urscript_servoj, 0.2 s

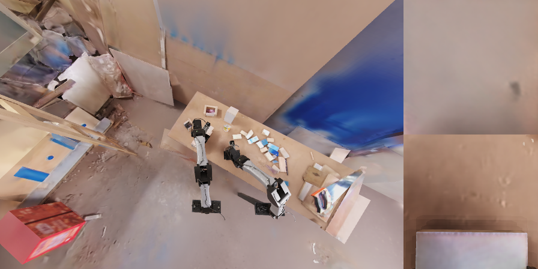R joints 40 124 87 -30 16 30, 404 49 29, 45 3 -89, 11 -99 2, 78. L joints 9 137 125 -64 13 39, 520 279 77, 25 -17 -95, -53 -85 1, 76. Camera 215 279 1058, 31 1 -95, 4 -100 1
servoj([0.6949, 2.1693, 1.5244, -0.5288, 0.2794, 0.5162]) # right
rq_move(40) # right
servoj([0.1566, 2.3935, 2.1752, -1.1099, 0.2203, 0.6853]) # left
rq_move(44) # left

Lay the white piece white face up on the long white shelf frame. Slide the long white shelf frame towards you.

servoj([0.6495, 1.9765, 1.4620, -0.6356, 0.2621, 0.4751]) # right
rq_move(155) # right
servoj([0.1267, 2.3077, 2.1226, -1.1350, 0.2677, 0.8372]) # left
rq_move(157) # left
